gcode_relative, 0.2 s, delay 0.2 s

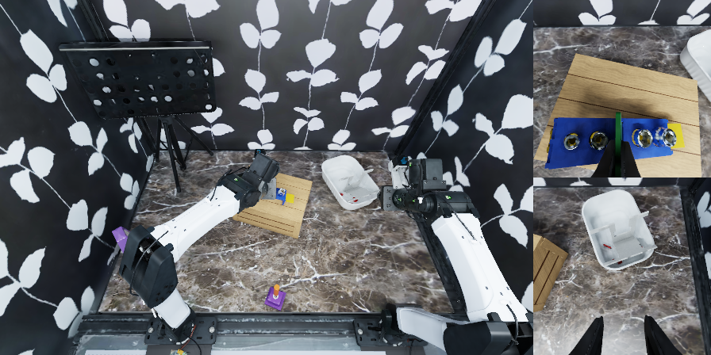R 316 -300 248, 62 1 -78, 1 -100 -1, 39. L 380 70 212, 66 -16 -73, -11 -99 12, 4. Camera -120 63 871, 63 0 -78, 1 -100 1

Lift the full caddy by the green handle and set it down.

T1 G91 G1 X0.0 Y0.0 Z0.0 A0.0 B0.0 C0.0 S40.6
T2 G91 G1 X0.7 Y-0.1 Z-6.3 A2.6 B-0.5 C0.4 S0.0
